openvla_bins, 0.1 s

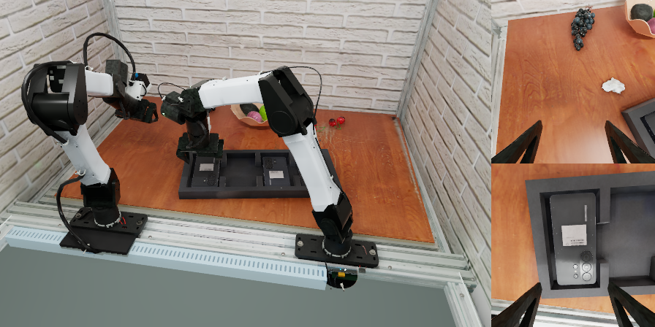R -128 -8 1035, 0 61 79, 100 3 -2, 80. L -333 -157 1157, 24 20 95, 94 20 -28, 77. Camera 701, 0 -81 -59

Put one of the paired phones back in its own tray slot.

126 121 135 128 128 130 221 128 128 128 128 128 128 214
